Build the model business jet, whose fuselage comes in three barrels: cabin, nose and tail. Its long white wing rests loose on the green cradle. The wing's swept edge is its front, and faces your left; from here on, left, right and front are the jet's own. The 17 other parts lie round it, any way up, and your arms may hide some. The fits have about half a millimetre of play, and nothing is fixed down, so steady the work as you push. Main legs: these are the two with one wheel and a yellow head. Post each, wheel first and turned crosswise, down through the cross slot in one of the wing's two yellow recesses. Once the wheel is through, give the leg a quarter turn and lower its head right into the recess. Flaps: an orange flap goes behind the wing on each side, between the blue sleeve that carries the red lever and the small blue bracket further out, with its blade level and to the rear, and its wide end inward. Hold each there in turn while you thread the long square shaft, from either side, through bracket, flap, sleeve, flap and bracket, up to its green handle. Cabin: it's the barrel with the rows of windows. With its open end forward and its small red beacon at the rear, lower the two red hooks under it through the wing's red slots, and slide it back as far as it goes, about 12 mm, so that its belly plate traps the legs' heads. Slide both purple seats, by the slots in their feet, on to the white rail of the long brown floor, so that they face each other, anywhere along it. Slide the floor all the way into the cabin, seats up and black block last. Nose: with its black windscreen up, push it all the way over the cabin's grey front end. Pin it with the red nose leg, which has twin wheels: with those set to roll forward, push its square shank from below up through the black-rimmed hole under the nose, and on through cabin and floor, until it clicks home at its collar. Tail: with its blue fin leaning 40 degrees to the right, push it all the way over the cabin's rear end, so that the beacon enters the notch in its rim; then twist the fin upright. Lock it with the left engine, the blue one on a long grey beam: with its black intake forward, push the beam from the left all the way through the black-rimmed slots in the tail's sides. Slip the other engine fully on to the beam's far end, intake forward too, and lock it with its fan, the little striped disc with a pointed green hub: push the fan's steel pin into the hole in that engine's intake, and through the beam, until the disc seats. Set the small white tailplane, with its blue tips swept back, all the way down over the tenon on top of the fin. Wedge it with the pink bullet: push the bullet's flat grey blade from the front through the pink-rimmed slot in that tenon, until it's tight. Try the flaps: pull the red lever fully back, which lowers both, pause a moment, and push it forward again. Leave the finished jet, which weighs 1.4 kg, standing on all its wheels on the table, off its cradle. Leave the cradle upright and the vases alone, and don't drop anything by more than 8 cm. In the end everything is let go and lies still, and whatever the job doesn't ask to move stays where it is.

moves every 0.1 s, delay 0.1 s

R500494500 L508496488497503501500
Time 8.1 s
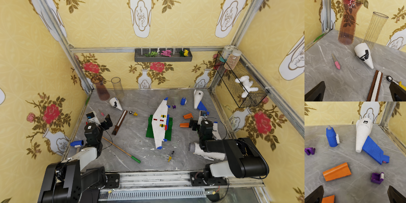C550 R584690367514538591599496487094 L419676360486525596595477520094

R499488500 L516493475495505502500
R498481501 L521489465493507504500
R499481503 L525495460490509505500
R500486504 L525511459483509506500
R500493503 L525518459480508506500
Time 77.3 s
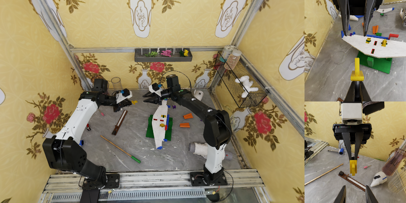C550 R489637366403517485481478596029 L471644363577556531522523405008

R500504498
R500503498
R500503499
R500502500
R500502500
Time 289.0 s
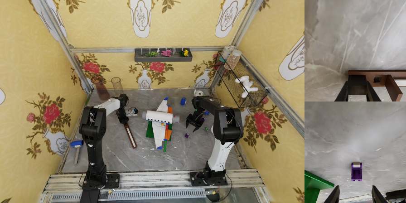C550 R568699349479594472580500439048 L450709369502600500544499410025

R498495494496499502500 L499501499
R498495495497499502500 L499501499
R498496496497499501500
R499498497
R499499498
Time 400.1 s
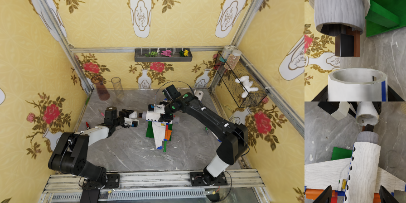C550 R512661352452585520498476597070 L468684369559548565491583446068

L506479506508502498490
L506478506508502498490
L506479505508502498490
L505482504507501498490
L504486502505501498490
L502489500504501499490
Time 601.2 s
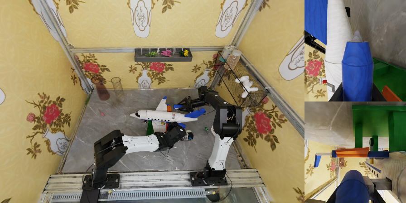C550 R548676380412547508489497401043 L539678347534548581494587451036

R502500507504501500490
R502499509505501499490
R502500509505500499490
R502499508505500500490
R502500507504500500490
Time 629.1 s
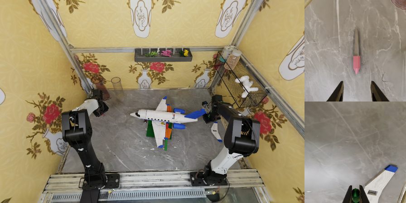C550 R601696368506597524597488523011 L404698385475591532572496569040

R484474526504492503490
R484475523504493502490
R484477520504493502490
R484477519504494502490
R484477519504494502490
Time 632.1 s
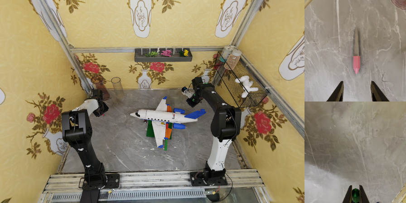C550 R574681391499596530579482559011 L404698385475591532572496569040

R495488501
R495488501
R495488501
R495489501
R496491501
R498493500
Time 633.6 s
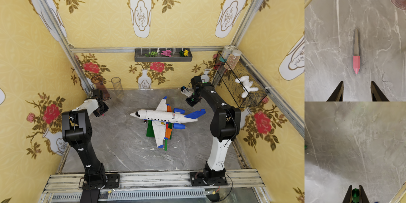C550 R572679391499595531578481560011 L404698385475591532572496569040

hold
hold
hold
R491500502499497498490
R481498504499493496490
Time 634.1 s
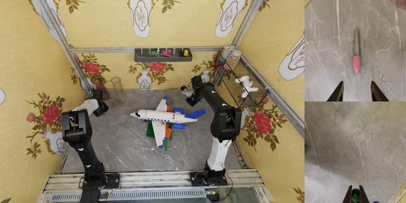C550 R572678391500595531578481560011 L404698385475591532572496569040

R472497504499490495490
R468503503497488495490
R470511500494488494490
R473517500493489493490
R473518499493489492490
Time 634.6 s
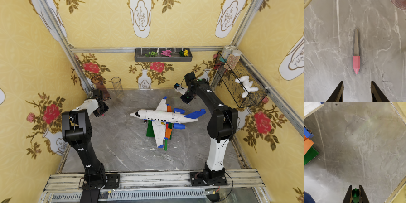C550 R559671393499593535568475569011 L404698385475591532572496569040

R473517497493488492490
R472515497494488492490
R472515497494488492490
R476516496494489492490
R479518496494490492490
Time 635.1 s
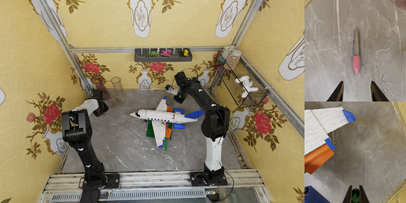C550 R547670392500594535555471578011 L404698385475591532572496569040

R483519495494491492490
R484518496494492492490
R483518496495492493490
R482518496495492493490
R482518495495492493490
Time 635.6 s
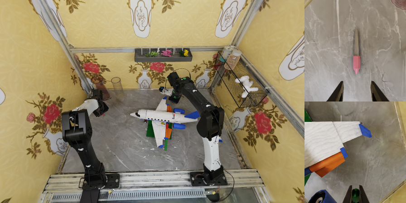C550 R539669390502594535545468584011 L404698385475591532572496569040

R481518496495492493490
R481518495495492492490
R482519494495492492490
R483519494495491492490
R483519494495491492490
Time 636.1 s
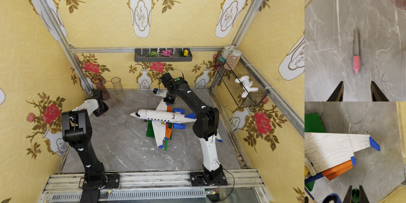C550 R530668388502593536535466587011 L404698385475591532572496569040

R487520493494493492490
R490522492493494492490
R493525490491494491490
R495525489491494491490
R495526489491494491490
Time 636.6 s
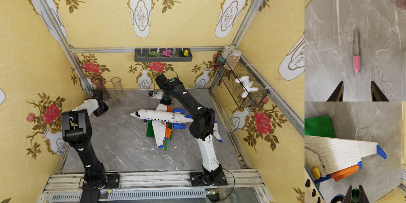C550 R525668385504594534526466590011 L404698385475591532572496569040

R494525487491494491490
R497526487490495490490
R500527487489496490490
R504528488489497491490
R506527488489498491490
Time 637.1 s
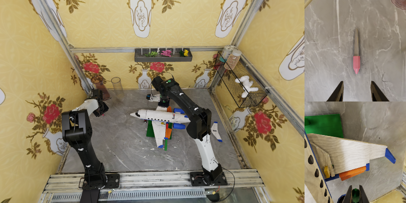C550 R523670381508595529519470593011 L404698385475591532572496569040

R505526489490498491490
R504527489490498491490
R503527489490497492490
R503524491491498493490
R503522493492498494490
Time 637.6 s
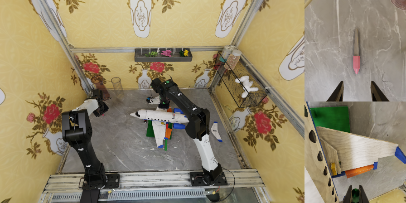C550 R524672378512596525517474595011 L404698385475591532572496569040

R503522495492499494490
R502522496493499495490
R502522497494499495490
R502521497494499495490
R502520496494499495490
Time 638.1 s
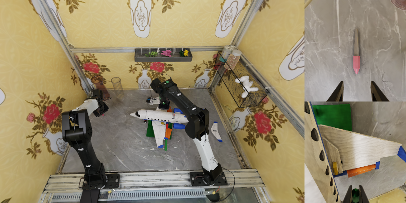C550 R524674378513596523517475595011 L404698385475591532572496569040

R502516496495499496490
R502507497497499498490
R501499498
R501498499
R501498500
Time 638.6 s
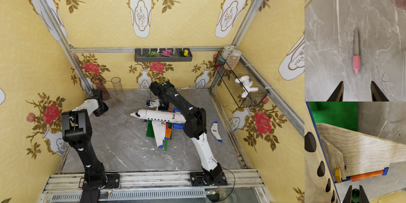C550 R525678377517597518515480597011 L404698385475591532572496569040

R500498501
R500498501
R500498501
R500498501
R500498501
R500498501
R500498501
R502498502
R505498502501501501490
R506498502
R506498501501500502490
R507495501502501503490
R507492501503501504490
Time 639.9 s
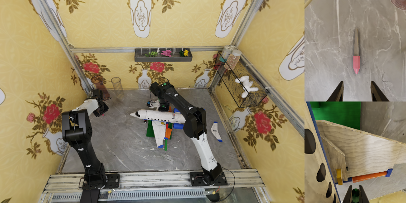C550 R526681376518597516514482597011 L404698385475591532572496569040

R505488502504501504490
R502486502504500505490
R500488502504500504490
R501491501503500503490
R501491501502501503490
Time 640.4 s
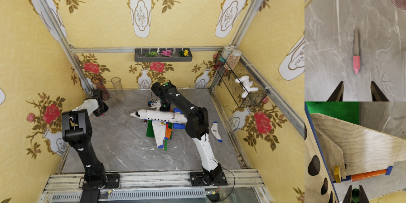C550 R527680376517597517514480597011 L404698385475591532572496569040

R501491501502501503490
R501490501502501503490
R500492501
R499497500
R499501499
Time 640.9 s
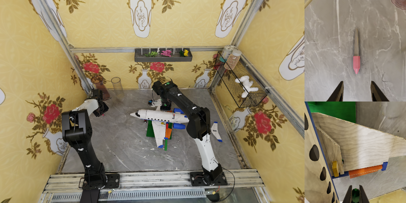C550 R528677377515597520515478596011 L404698385475591532572496569040

R499503499
R500503499
R500503500
R500503500
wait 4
R500502500499500499508
R500503499
R500502499
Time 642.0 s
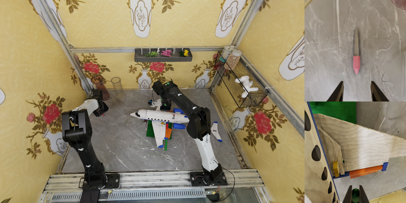C550 R528677377515597520515478596011 L404698385475591532572496569040

R500503499
R501502499
R502502499
R503502499
R503502499
R504502499
R505502499
R505501499
R505499500
R504496501
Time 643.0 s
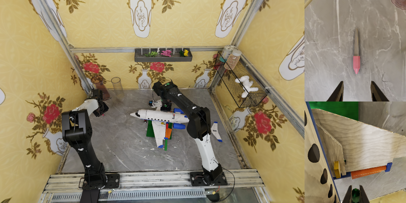C550 R529679376516597518515480597012 L404698385475591532572496569040

R504496501
R505495500
R505494500
R505492500
R505490500
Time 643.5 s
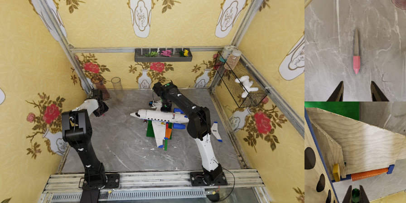C550 R529680376516597517515481597012 L404698385475591532572496569040

R505490500
R504491499
R504494499
R504498499
R502502499
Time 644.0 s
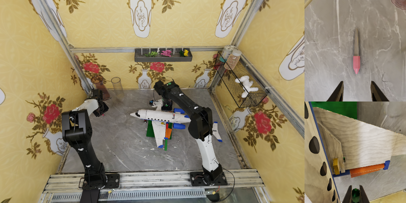C550 R530677376514597519516479596012 L404698385475591532572496569040

R500503499
R499503499
R498502500
R498502500
R499502500
R499502501
R499502501
R499502501
R499502501
R500502501
R502502501
R503502501
R504502500
R504502500
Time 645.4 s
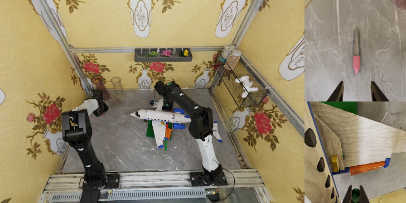C550 R531678376515597518515480597012 L404698385475591532572496569040

R505501500
R505499500
R507499500
R506499500
R506498500
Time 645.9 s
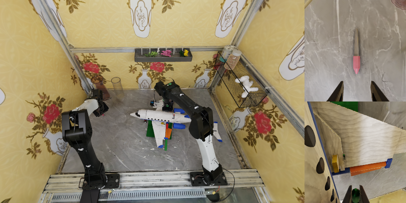C550 R531678376516597518514479597012 L404698385475591532572496569040

R504498500
R504498500
R504498500
R504498500
R503498500
R501498500
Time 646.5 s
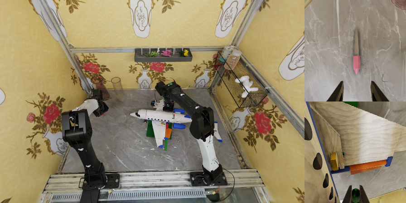C550 R533678376516597518515480597012 L404698385475591532572496569040

hold
R499498500
R499498500
hold
R499498501
R498499501
R498499501
R498499501
R499499501
R500499501
R501499501
R503499500
R504500500
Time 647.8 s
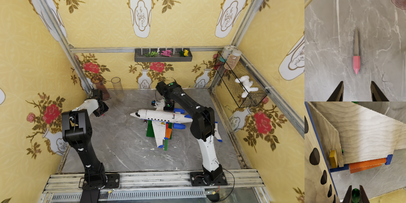C550 R533678376515597518515479597012 L404698385475591532572496569040

R505500500
R505500500
R505500500
R505500499
R506500499
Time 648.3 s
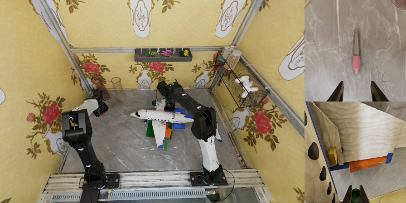C550 R534678376514597518515479597012 L404698385475591532572496569040

R506500499
R506500499
R505500499
R505500499
R506500499
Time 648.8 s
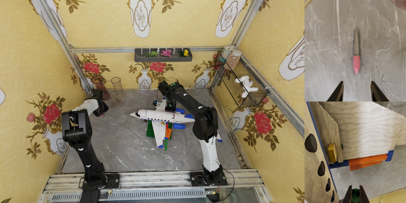C550 R535678376514597519515479597012 L404698385475591532572496569040

R506500499
R505500499
R504500500
R503500500
R503500500
R503500500
R503500500
R503500500
R502500500
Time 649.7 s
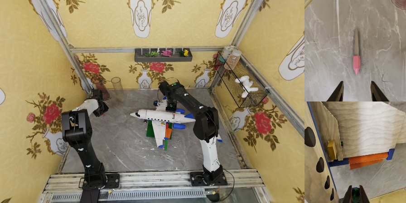C550 R536678375514597518515480597012 L404698385475591532572496569040

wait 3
R501500500
R502500500
R503500500
R503500500
R503500500
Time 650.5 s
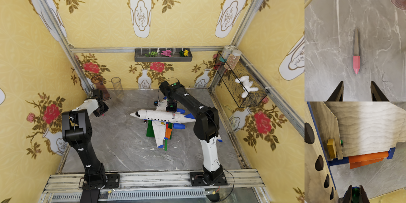C550 R537678375514597518515480597012 L404698385475591532572496569040

R503500500
R503500500
R503500500
R503500500
R503500500
R502500500
R502500500
R502500500
R502500500
R502500500
R502500500
R502500500
R500500500500500500514
R498500499500500500511
R496500499500499501506
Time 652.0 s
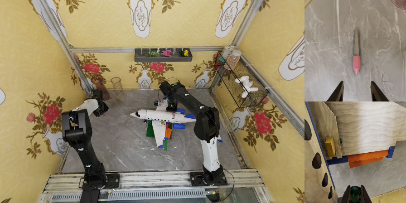C550 R538678376514597519516479596023 L404698385475591532572496569040

R494501496
R493497496500498501500
R491492497501498502500
R489486497503498503500
R486480498505497504500
R484473498507497505500
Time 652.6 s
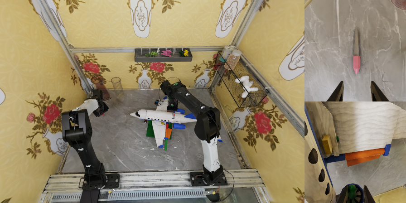C550 R538676376514597521516477596023 L404698385475591532572496569040

R480468499508496507500
R480475499507496507500
R480484499505496506500
R481493498502496505500
R480499499501496504500
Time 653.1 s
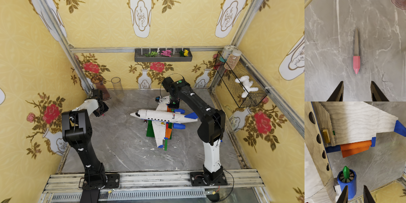C550 R539668376512595528517470594023 L404698385475591532572496569040

R480500499500496504500
R480500499500496504500
R481500499500497504500
R485502500500498503500
R491504501
